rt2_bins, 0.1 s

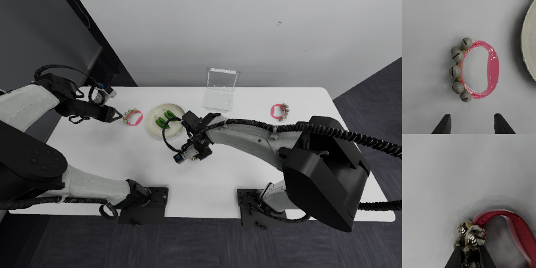R 178 36 39, -20 27 -94, 81 58 -1, 17. L 350 418 112, 39 -15 -91, -34 -94 0, 41. Camera 60 2 568, 39 2 -92, 2 -100 -1

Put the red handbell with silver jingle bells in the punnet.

0 133 126 141 127 127 121 220 128 128 128 128 128 128 146
